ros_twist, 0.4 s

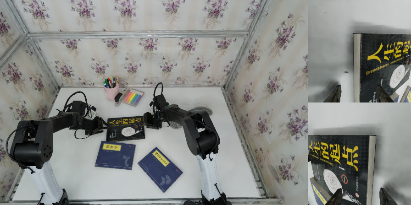R 420 -23 31, 15 63 -76, 8 -78 -62, 48. L 401 197 28, 28 -57 -78, 7 -79 61, 50. Camera -137 -62 876, 65 -2 -76, -2 -100 1

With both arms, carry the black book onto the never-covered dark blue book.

right_twist: {linear: {x: -0.001, y: 0.000, z: -0.002}, angular: {x: 0.00, y: 0.01, z: 0.00}}
right_gripper: {position: 0.049}
left_twist: {linear: {x: 0.000, y: 0.001, z: -0.002}, angular: {x: 0.00, y: -0.01, z: 0.01}}
left_gripper: {position: 0.050}
